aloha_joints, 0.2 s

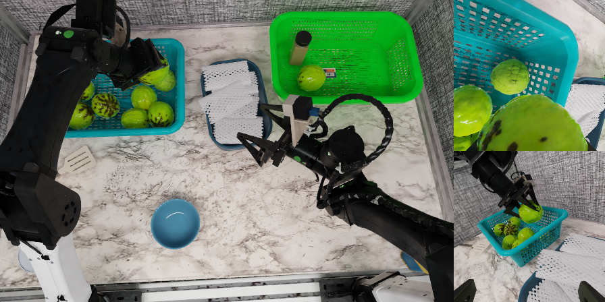R joints 21 94 34 55 -33 14, 367 -68 186, 59 80 -8, 76 -59 -29, 92. L joints -10 132 125 -58 17 -32, 528 161 145, 35 -36 -87, 23 -86 45, 70. Camera 143 5 750, 28 -2 -96, -5 -100 0
[-0.170, 2.296, 2.180, -1.017, 0.303, -0.563, 0.76, 0.366, 1.646, 0.586, 0.968, -0.568, 0.248, 0.99]

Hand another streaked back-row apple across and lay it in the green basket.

[-0.215, 2.229, 2.174, -1.095, 0.465, -0.532, 0.67, 0.366, 1.646, 0.586, 0.968, -0.568, 0.248, 1.00]
